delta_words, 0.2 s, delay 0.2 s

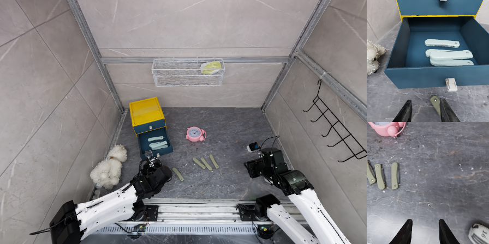R 323 707 324, -16 77 62, 97 0 26, 33. L -176 751 357, -26 45 86, 96 0 29, 33. Camera 875, -1 76 65, 100 1 0

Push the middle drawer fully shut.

R right 0 tipaway 0 close 1 L left 8 down 4 away 6 tipaway 2 ccw 2 tipleft 2
